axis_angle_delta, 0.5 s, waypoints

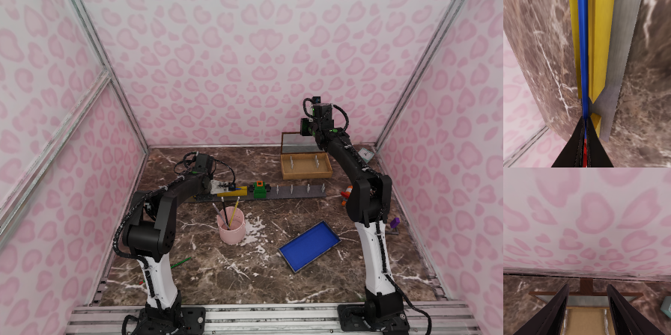R 672 -191 207, 87 1 -49, 2 -100 0, 55. L 450 234 58, 47 3 -88, -88 -1 -47, 5. Camera -117 58 883, 63 0 -77, -1 -100 -1

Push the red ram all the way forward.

right position: 0.1 0.1 -0.2; rotation: 0.78 -0.07 0.62 0.4; gripper: 5.6
left position: 0.1 0.0 0.0; rotation: -0.18 -0.98 -0.08 0.2; gripper: 2.5
